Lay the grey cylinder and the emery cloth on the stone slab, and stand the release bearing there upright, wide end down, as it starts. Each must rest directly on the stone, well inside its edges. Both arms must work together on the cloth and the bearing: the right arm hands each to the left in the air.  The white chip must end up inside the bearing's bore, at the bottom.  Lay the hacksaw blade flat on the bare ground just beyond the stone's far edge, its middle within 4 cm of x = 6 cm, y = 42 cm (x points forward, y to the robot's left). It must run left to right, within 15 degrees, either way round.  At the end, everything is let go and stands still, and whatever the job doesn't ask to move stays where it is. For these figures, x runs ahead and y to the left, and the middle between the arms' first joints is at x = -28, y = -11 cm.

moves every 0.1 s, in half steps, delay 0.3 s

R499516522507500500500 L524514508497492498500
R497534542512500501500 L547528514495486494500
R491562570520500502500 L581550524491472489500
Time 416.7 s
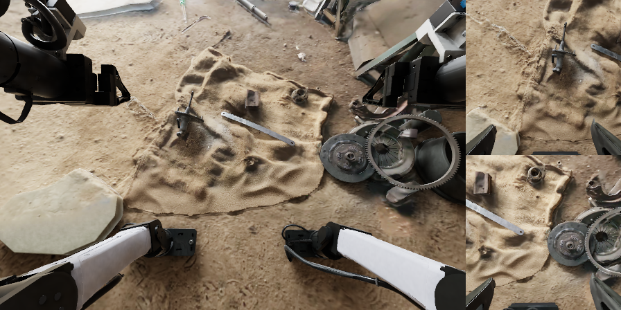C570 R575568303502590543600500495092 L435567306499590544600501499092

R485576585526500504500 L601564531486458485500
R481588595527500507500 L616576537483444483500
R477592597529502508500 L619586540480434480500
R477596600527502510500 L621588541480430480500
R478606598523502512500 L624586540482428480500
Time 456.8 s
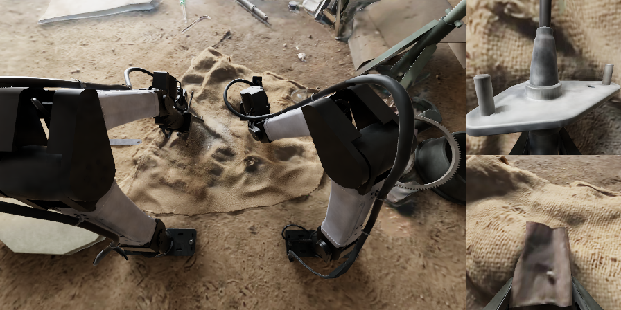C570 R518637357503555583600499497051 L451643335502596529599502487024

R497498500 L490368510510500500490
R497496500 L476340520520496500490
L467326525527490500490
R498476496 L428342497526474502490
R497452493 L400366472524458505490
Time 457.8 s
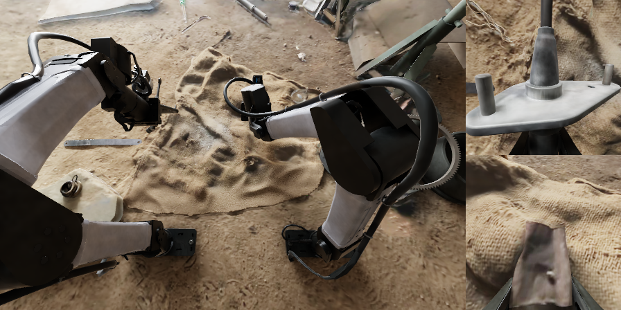C570 R519632354504560580600496498051 L431612319496596528599500515024

R393422413519462511490 L359462391507424507490
R374462387519450508490 L366466381506426509490
R371490375515446506490 L371470375503428510490
R371500372515444503490 L382476366500430507490
R372498370516442505490 L390482359498430506490
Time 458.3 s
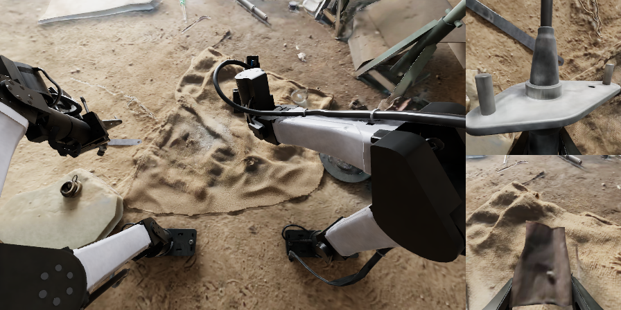C570 R503610344484546587599504515051 L401606295481595524577499564024

R373492371516442505490 L399486353496432505490
R376492371518442503490 L404490349495432504490
R378494372518442503490 L415502365493442503490
R379502373518444503490 L421512381492448504490
R394522394514452498490 L437530420494466508490
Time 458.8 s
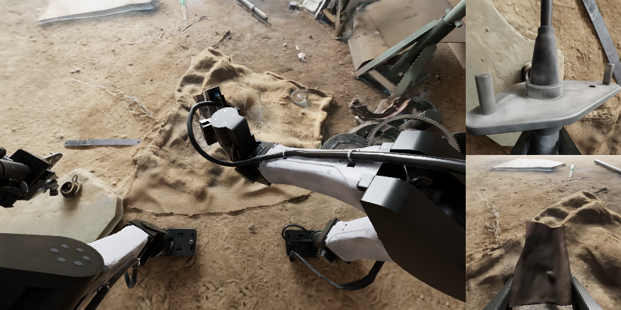C570 R475607320448532579585506553051 L380607264474596510536500593024

R408538412509458494490 L450546449495478511490
R425538450508468496490 L478562472495488506490
R429526478507472500490 L495572479496494499490
R437520499505478504490 L496554485496494502490
R443522508505482504490 L492538487496496502490
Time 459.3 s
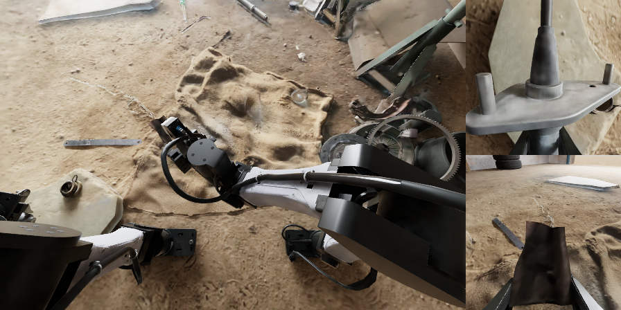C570 R454609301425523563564501576051 L370617249473596501513502599024

R462516502503486502490 L491528489496496505490
R481510499502492501490 L488526489496496505490
R494500498 L491528489496496505490
R494496501 L491530489496496505490
R496498502 L492518487498496503490
